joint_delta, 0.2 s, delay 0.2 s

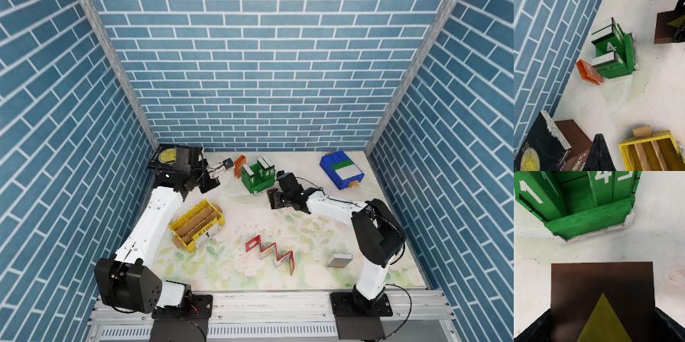R joints 36 107 69 -15 6 18, 395 -46 92, 56 26 -79, 29 -95 -10, 76. L joints -10 80 78 -42 14 56, 378 196 275, 65 -37 -66, -75 -42 -51, 0. Camera -130 60 895, 65 -1 -76, -1 -100 1

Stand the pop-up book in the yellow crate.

R533472471746286140459 L551511550413558401515
